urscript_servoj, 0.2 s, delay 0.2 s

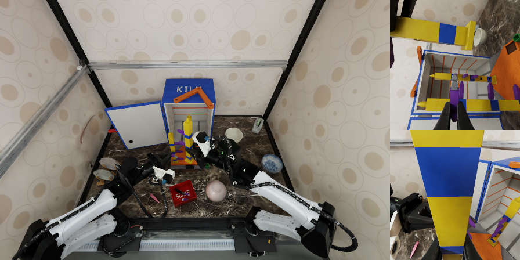R joints 46 59 51 -3 -11 -4, 236 -17 336, 53 83 -18, 84 -54 0, 22. L joints -36 50 23 20 12 84, 250 83 252, 66 -75 -11, -18 -2 -98, 9. Camera -145 -36 907, 64 0 -77, -1 -100 0
servoj([0.8095, 1.0366, 0.8981, -0.0514, -0.1863, -0.0613]) # right
rq_move(196) # right
servoj([-0.6357, 0.8730, 0.4100, 0.3425, 0.2178, 1.4656]) # left
rq_move(231) # left

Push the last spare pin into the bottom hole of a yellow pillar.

rq_move(255) # right
servoj([-0.6229, 0.9480, 0.3941, 0.5444, 0.3153, 1.5588]) # left
rq_move(255) # left
